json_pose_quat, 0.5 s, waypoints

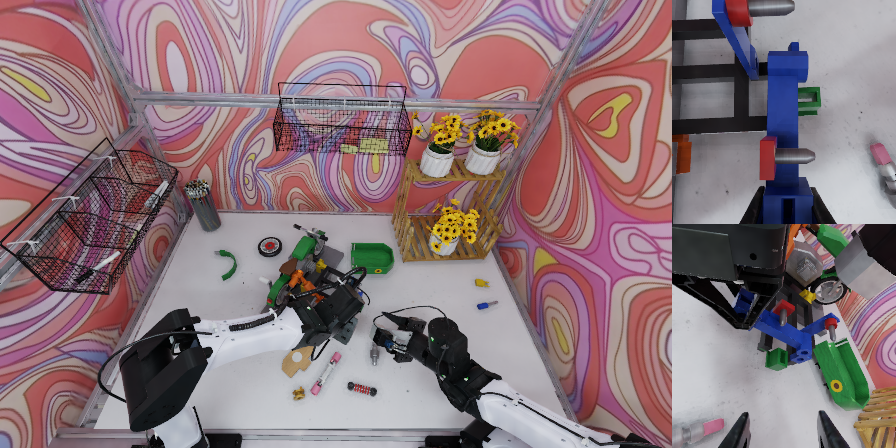R 251 -122 112, 69 62 -38, 67 -33 66, 40. L 278 -19 81, 51 -29 -81, -51 -86 -1, 24. Camera -90 15 818, 70 -1 -72, 0 -100 2
{"right": {"position": [0.251, -0.122, 0.112], "rotation": [0.020, 0.600, 0.576, 0.554], "gripper": 0.040}, "left": {"position": [0.278, -0.019, 0.081], "rotation": [0.074, 0.917, -0.253, 0.298], "gripper": 0.024}}

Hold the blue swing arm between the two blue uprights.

{"right": {"position": [0.270, -0.166, 0.105], "rotation": [0.021, 0.768, 0.406, 0.495]}, "left": {"position": [0.288, -0.025, 0.084], "rotation": [0.077, 0.914, -0.242, 0.315], "gripper": 0.000}}
